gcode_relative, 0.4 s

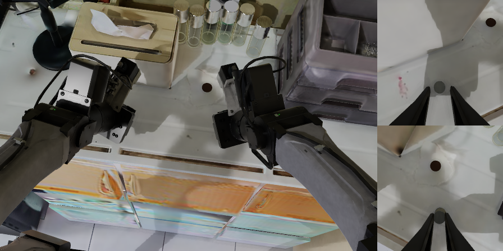R 319 -70 23, 41 21 -89, 43 -90 -1, 22. L 310 151 19, 52 -22 -83, -38 -93 0, 40. Camera 2 12 706, 40 0 -92, 12 -99 6

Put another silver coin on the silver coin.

T1 G91 G1 X-0.6 Y1.3 Z0.5 A0.1 B-0.1 C0.0 S15.5
T2 G91 G1 X0.2 Y0.1 Z0.5 A0.0 B0.0 C0.0 S39.9
